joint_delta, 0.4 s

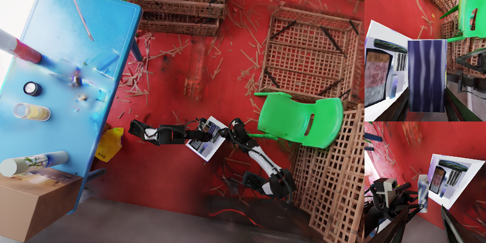R joints 52 106 57 -13 -19 61, 205 -40 296, 2 56 -83, -5 -83 -56, 61. L joints -66 119 29 56 2 -75, 158 23 238, 31 -77 -56, -1 -59 80, 53. Camera 91 190 1558, 6 3 -100, 41 -91 0

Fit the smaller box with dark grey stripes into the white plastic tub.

R511534499555507525501 L500500500500501501460
